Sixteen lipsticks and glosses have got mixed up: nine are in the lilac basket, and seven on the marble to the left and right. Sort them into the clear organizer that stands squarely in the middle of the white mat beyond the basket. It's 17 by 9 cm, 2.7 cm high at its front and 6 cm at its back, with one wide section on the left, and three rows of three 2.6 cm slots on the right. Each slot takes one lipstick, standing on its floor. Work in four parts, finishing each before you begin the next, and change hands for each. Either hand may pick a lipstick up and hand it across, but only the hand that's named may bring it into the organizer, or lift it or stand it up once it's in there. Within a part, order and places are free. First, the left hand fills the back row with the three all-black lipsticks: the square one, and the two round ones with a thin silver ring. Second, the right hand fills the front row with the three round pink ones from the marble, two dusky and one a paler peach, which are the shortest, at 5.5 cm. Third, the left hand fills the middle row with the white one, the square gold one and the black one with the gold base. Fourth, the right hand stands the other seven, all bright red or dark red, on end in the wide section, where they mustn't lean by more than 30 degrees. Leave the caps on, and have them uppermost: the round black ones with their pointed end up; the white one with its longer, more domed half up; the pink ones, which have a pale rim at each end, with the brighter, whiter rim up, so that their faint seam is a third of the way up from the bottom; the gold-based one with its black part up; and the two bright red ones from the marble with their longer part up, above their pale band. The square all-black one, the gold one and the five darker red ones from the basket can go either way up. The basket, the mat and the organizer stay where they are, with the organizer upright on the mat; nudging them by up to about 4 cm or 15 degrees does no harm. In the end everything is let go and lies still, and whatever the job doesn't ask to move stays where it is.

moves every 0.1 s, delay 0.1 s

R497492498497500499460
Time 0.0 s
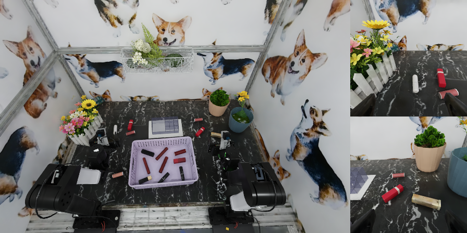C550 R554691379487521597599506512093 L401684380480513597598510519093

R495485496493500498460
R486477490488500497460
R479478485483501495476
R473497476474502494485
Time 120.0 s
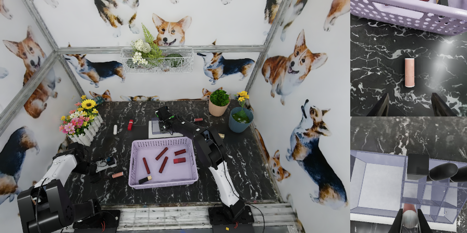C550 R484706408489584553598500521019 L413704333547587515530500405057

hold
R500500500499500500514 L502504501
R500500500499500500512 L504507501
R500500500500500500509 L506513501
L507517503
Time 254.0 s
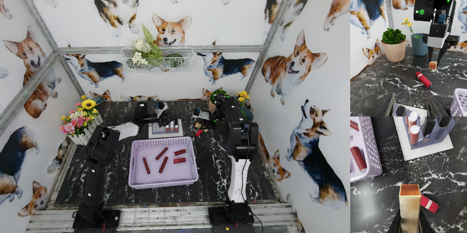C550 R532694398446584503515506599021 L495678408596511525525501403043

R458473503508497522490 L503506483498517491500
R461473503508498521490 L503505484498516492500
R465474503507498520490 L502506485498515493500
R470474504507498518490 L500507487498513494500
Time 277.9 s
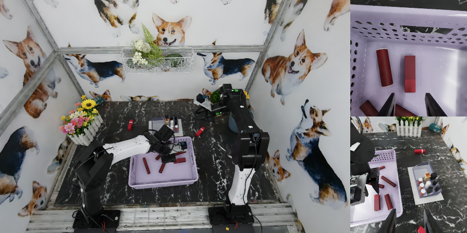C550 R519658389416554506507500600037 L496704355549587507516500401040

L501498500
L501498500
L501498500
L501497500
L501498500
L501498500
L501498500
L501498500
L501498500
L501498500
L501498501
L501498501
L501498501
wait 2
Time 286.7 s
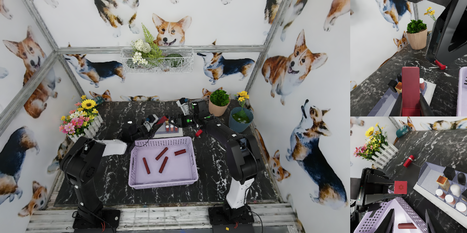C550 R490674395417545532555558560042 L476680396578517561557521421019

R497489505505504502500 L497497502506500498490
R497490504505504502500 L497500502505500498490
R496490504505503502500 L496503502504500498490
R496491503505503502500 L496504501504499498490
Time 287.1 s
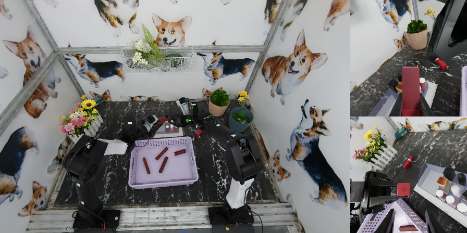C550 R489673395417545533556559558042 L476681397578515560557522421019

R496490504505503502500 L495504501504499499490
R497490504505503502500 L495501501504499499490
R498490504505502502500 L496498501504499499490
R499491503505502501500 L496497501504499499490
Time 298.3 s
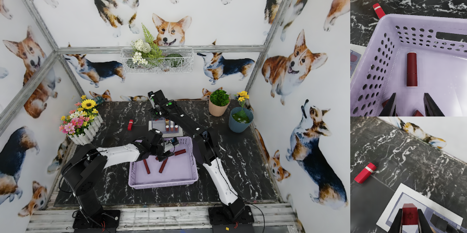C550 R465684419461574555582500558020 L492704364564570532533512406036

hold
R501501501
R501503501
R501504501501500500490
R500506501
R501508500
R501503501
R501502501
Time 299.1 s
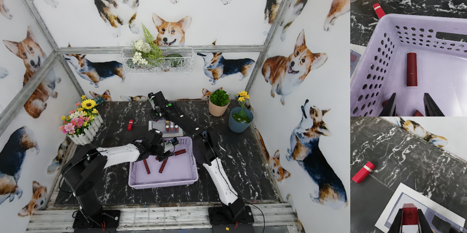C550 R465687419461574555582500558020 L492704364564570532533512406036

R501503500
R501505500
R501504500
R501502501
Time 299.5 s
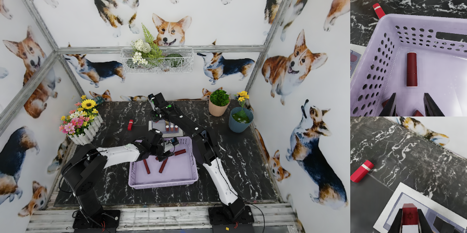C550 R465689420461574555582500558020 L492704364564570532533512406036

R501503501
R501505501
R501505501
R501504501
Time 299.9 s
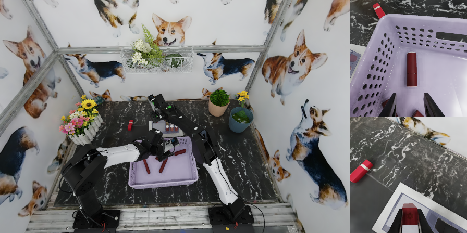C550 R465691420461574555582500558020 L492704364564570532533512406036

R501506501
R501507501
R501507500
R502509500
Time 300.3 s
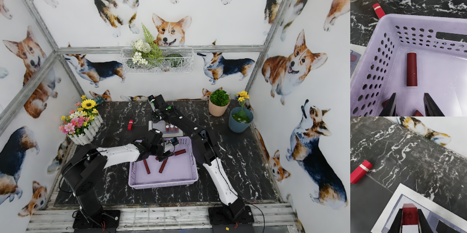C550 R464692420461573556582500558020 L492704364564570532533512406036

R502510500
R501509501
R501511500
R501512500
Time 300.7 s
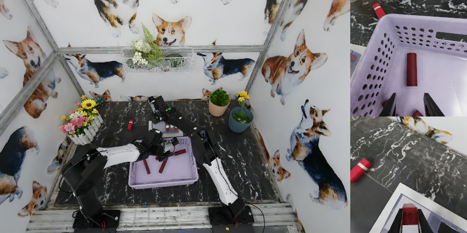C550 R464694420461573556582500558020 L492704364564570532533512406036

R502514500
R502513500
R502513501
R502514500
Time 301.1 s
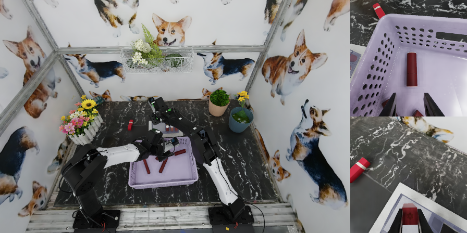C550 R464696420460573556582500558020 L492704364564570532533512406036

R502514500
R502514500
R502513500
R502512500
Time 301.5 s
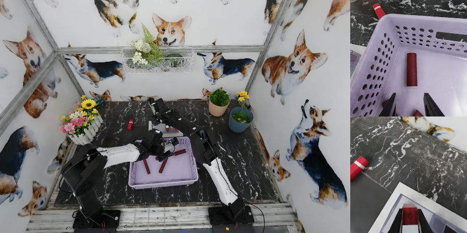C550 R464698420460573556582500558020 L492704364564570532533512406036

R502512500
R502511499
R503510499
R503510499
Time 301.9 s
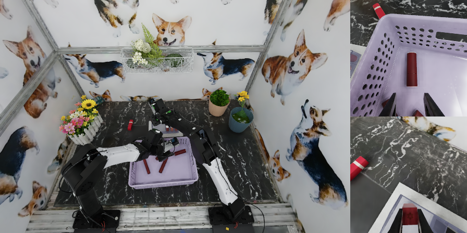C550 R464699420460572556582500558020 L492704364564570532533512406036

R502508499
R502508499
R503508499
R502506499
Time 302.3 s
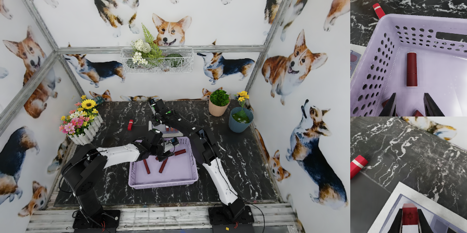C550 R464700420460573556581500558020 L492704364564570532533512406036

R502503500
hold
hold
hold
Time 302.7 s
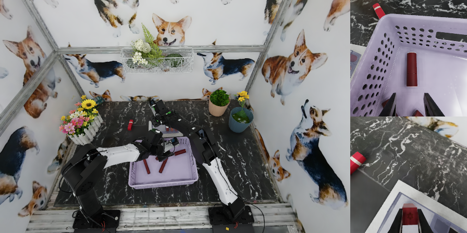C550 R465701420461573555581499558020 L492704364564570532533512406036

hold
hold
hold
R499499500500500500514 L502504501
R499499500500500500513 L504508502
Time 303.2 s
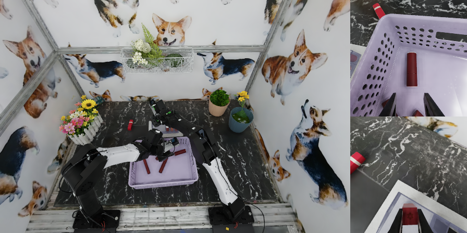C550 R465701420461573556581499558021 L492704364564570532533512406036

R499499500500500500510 L507513503
L510515505
L511514506
L511512508
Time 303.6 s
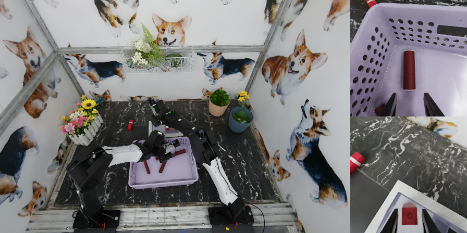C550 R465701420461573556581499558032 L494709364563572530531511406036

L508506507502499498500
L507504508502499498500
L507503507502498498500
L506504507
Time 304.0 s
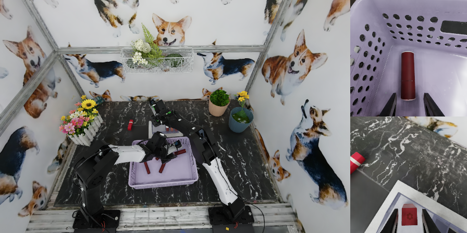C550 R465701420461573556581499558032 L496712365564571529531511406036

L505506505
L504506506
L503504506
L503503506
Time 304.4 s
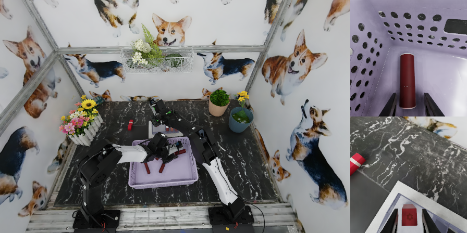C550 R465701421461573556581499558032 L498715366564571529531511405036

L503502505
L503502505
L502502505
L501501505
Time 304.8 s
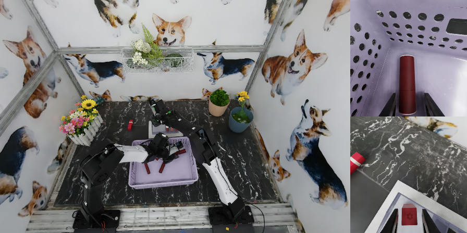C550 R465701420461573556581499558032 L499716366564571529531511405036

L500500505
L500500505
L500500504
L499500504
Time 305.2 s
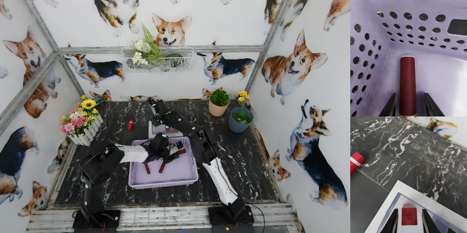C550 R465701420461573556581499558032 L499716366564570530531512406036

L499500503
hold
hold
hold
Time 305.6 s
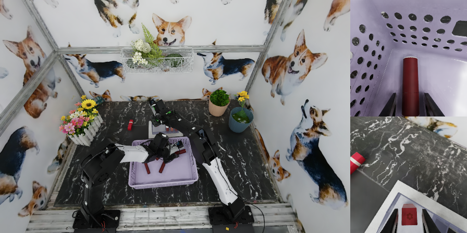C550 R465701420461573556581499558032 L499716367564570531532512406036

L499501500500500500476
L500501499500500500476
L500501499500501500487
L499501499500501500492
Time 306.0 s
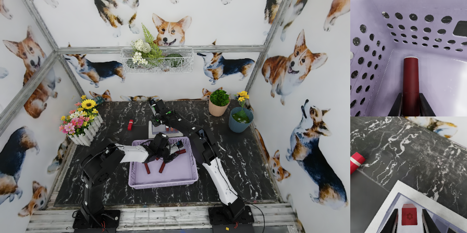C550 R465701420461573556581499558032 L499716367564570532533512406022

L499501499500501500492
L500501499500501500492
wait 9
R501498500 L497497499
R501497500 L494494500499499501490
R501493500 L491487498
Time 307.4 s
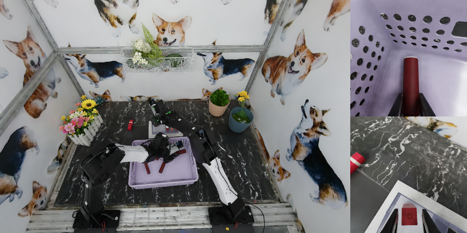C550 R465701420461573556581499558032 L499716367565570531532513406022

R500490500 L488479495
R501484500 L486465495502497495490
R501479499 L486451497505494489490
R503473498496499504513 L486443503508491483490
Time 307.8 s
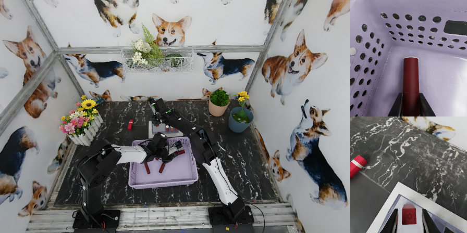C550 R465698421461573556581499558032 L496713365564570531532512406021

R504466498493499509513 L489438510510490479490
R507460497489498514507 L489437518511489477490
R509459494486497518500 L488437522511488476490
R510459487483496520500 L486439526512488476490
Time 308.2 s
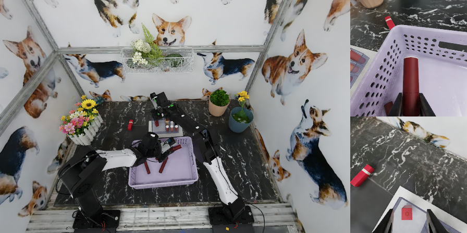C550 R465690422457572554581505558044 L492701365570559539540513409021

R509458481482495522500 L483440528512488475490
R510454473482494523500 L481443532513489475490
R511445468483494524500 L479445534513489475490
R516441463485494525500 L478450536513490475490
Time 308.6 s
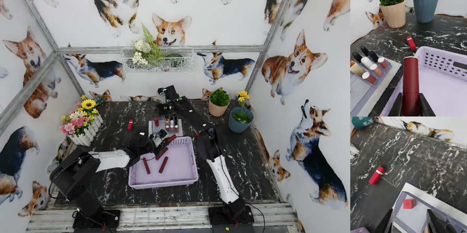C550 R471682422443571541578532554044 L486689374575539554554511417021

R519444459486493525500 L478457536513490475490
R513458465490494520500 L484469526510493481490
R513470467492494520500 L484482524507496487490
R513479468493493520500 L484485524506498491490
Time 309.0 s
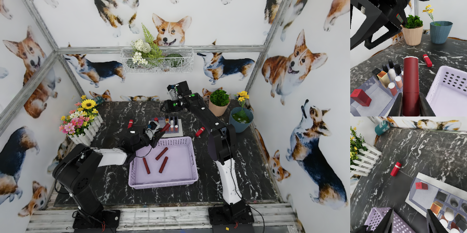C550 R479672414429564530569553549044 L479682384575520564564507423021

R513483468493493518500 L484487524505499493490
R511478474496494518500 L488490521505499494490
R508477479499495517500 L494489514505500495490
R505479478500494515500 L497491511505500496490
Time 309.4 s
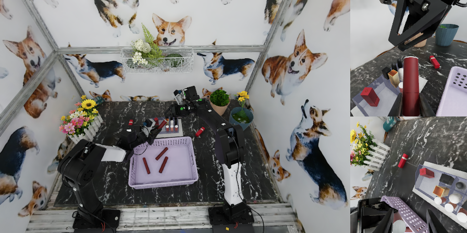C550 R485674407422559522562566543044 L474683390574517565565506424021

R503480481501494513500 L496491510504499496490
R501479485502495511500 L496489510504499496490
R502480486502496510500 L497486509504499497490
R502481486502496509500 L498485508504499497490
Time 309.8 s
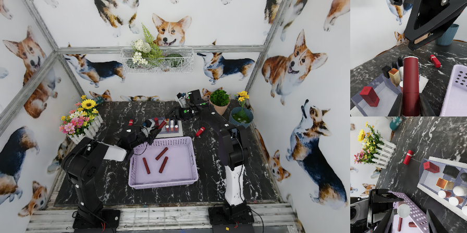C550 R487675403417552518555573541044 L474686391575516564564505423021

R503482486502496509500 L498484507504498497490
R503483486501496509500 L497486506504498497490
R503484486501496509500 L497487506503498497490
R502482487502497507500 L497487506503498497490
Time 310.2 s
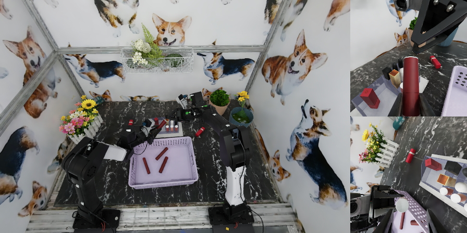C550 R488676401414548516550576540044 L474685392576514564564506423021

R501480489503497506500 L497489506503498498490
R499479491504497505500 L498491505502499498490
R499479491504497505500 L499494503
R500481491503497505500 L499497501
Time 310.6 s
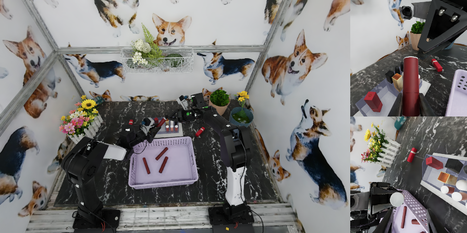C550 R489676400413547516549578540044 L473682393575511565565506424021

R500481491503497504500
R500483493503498504500
R500489496502499502500
R500497498
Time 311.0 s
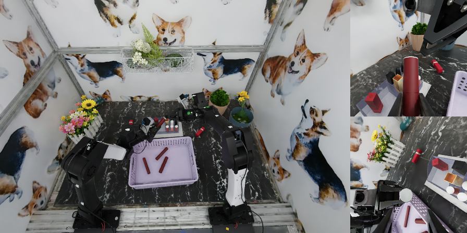C550 R489672398411543515545578543044 L473682393575511565565506424021

R500503500
R500504500
R500505500
R500504500
R500504500
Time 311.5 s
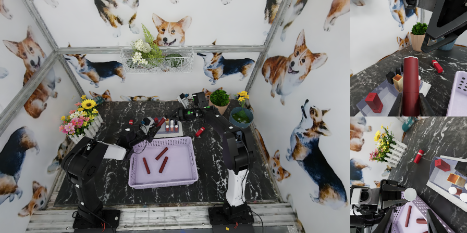C550 R489671398411542515544578544044 L473682393575511565565506424021

R500503500
R500503501
R500503500
R500503500
R500503501
R500503501
R500502501
R500502501
R500502501
R500502501
R500502501
R500502501
R497503500
R493504500
R489506501
R485508502
R483508503
